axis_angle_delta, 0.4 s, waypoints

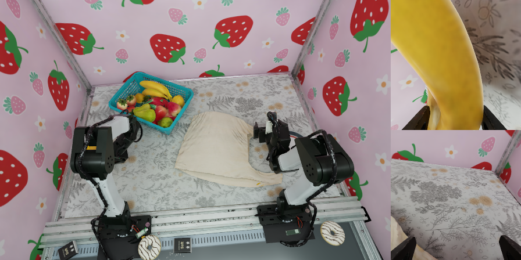R 368 -316 85, 96 -11 -27, -7 -98 16, 92. L 256 396 54, -23 70 -68, 11 -67 -73, 54. Camera -164 27 900, 54 -2 -84, -8 -100 -2

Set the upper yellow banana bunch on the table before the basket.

right position: 0.0 0.0 0.0
left position: 1.8 -4.3 6.7; rotation: 0.00 -0.98 -0.18 8.3; gripper: 5.4
